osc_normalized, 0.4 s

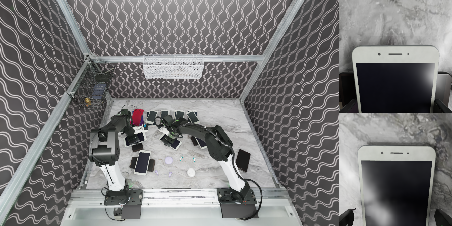R 342 53 24, 13 19 -97, 81 -59 -1, 89. L 346 283 45, 7 -22 -97, -93 -35 1, 78. Camera -116 61 900, 62 -1 -78, -1 -100 0

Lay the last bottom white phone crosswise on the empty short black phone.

[-0.002, 0.000, 0.000, 0.000, 0.000, 0.000, -1.00, 0.000, 0.000, 0.000, 0.000, 0.000, 0.000, 0.16]
